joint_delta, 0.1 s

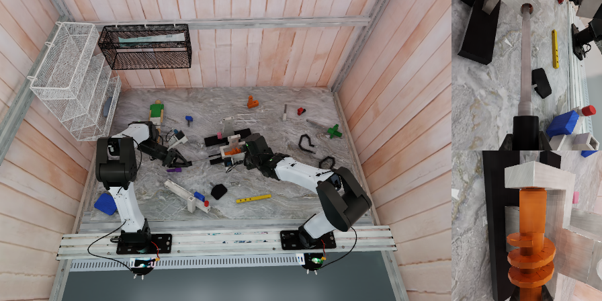R joints 36 87 46 -2 7 -75, 340 -82 92, 64 33 -69, 68 17 71, 16. L joints -1 117 77 -75 58 70, 291 156 82, -25 -84 -47, -70 -17 69, 20. Camera -148 -5 966, 49 0 -87, -2 -100 -1

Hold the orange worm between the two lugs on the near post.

R500500500500500500484 L499500499502507500480
